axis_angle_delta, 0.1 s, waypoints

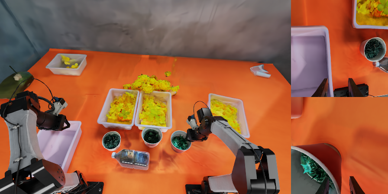R 256 -262 79, 10 24 -97, 17 -96 -22, 33. L 231 399 245, 32 -18 -93, -8 -98 16, 33. Camera -88 15 834, 66 -1 -75, 2 -100 3

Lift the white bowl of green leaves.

right position: 0.0 0.0 0.0; rotation: 0.09 -0.41 -0.91 0.4; gripper: 0.5
left position: 0.0 -0.1 0.0; rotation: -0.35 0.40 0.85 0.8; gripper: 3.2
